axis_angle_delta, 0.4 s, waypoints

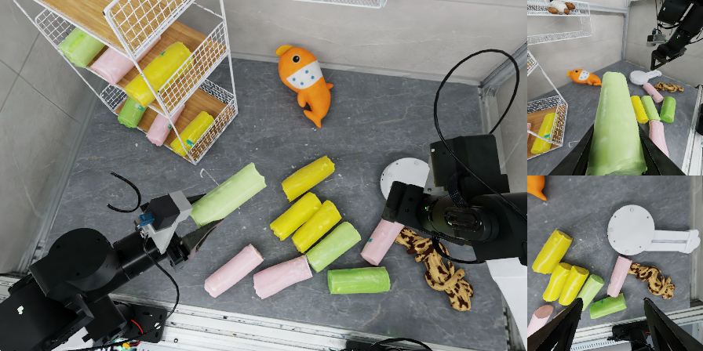R 294 -259 198, 25 -8 -96, -21 -98 3, 79. L 228 101 264, 67 -68 -30, -71 -71 1, 42. Camera 150 -3 723, 31 5 -95, 15 -99 0

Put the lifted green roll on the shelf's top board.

right position: 0.9 -0.6 2.5; rotation: 0.12 -0.87 0.47 5.2; gripper: 7.9
left position: 0.7 8.5 7.6; rotation: -0.04 0.22 0.98 8.5; gripper: 3.9
